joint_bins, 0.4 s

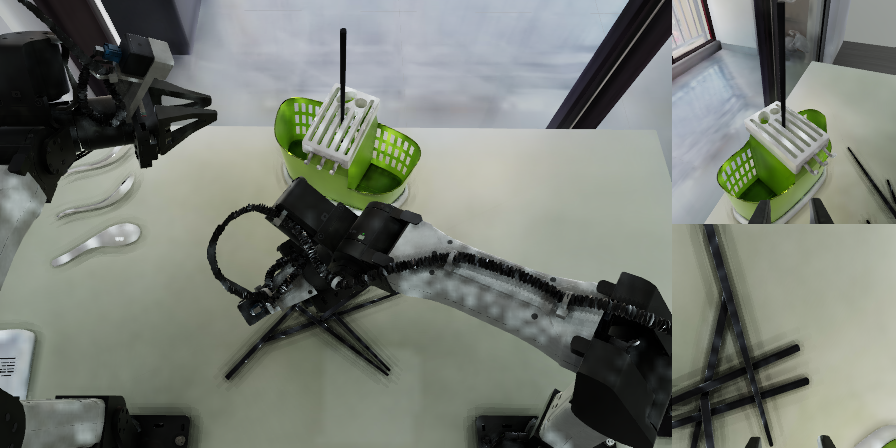R joints 57 102 80 -45 -9 -69, 207 56 133, 9 42 -90, 78 54 33, 28. L joints 0 84 73 -25 64 32, 366 160 317, 36 -89 -26, -93 -38 0, 20. Camera -21 2 840, 41 -1 -91, 0 -100 1

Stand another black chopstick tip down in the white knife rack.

152 163 165 102 143 134 76 128 128 128 128 128 128 57
